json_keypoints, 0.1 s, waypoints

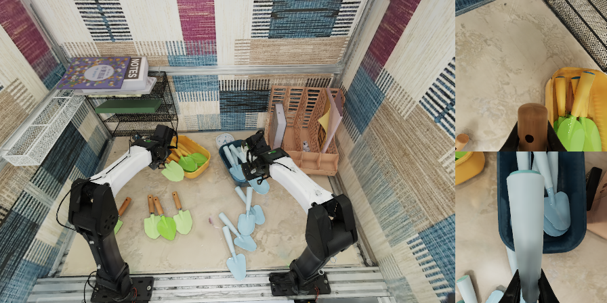R 373 -158 152, 43 16 -89, 34 -94 0, 17. L 462 239 150, 52 37 -77, 74 -65 19, 21. Camera -120 -60 882, 64 -1 -77, -3 -100 -1
{"right": {"points": [321.4, -177.9, 258.1, 366.9, -140.8, 151.7, 379.7, -175.9, 151.6]}, "left": {"points": [399.6, 195.6, 242.6, 477.1, 226.1, 153.8, 446.8, 252.8, 146.1]}}

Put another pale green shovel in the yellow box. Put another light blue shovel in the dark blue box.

{"right": {"points": [345.3, -178.6, 264.9, 394.0, -141.3, 161.3, 403.5, -158.8, 161.3]}, "left": {"points": [416.0, 191.0, 244.1, 485.5, 230.2, 153.9, 470.5, 242.8, 150.0]}}
